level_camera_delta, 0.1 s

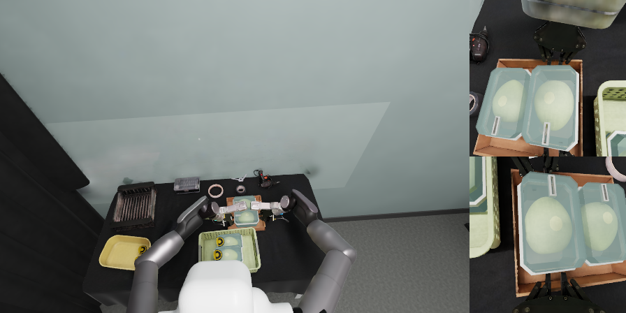R 100 1223 638, -52 83 19, 5 -20 98, 14. L -53 1224 629, 48 83 27, 21 19 -96, 13. Camera 1283, -3 75 67, 100 3 0

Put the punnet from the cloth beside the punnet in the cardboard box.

R496510498500499501499 L505510498500501499499
